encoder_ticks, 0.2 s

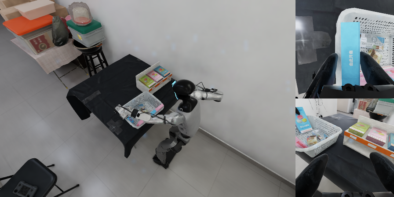R joints 54 -46 -44 -53 51 4 18, 189 -207 189, 89 35 -30, 41 -90 17, 78. L joints -91 53 -35 66 -21 67 -62, 394 252 134, 37 -34 -86, -18 -94 30, 41. Camera -151 657 1172, 38 -50 -78, -79 -61 0
2659,1528,1553,1448,2634,2089,2249,78,1009,2647,1644,2796,1806,2814,1341,41

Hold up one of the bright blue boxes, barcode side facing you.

2659,1528,1553,1448,2634,2089,2249,78,996,2631,1637,2840,1819,2789,1330,31
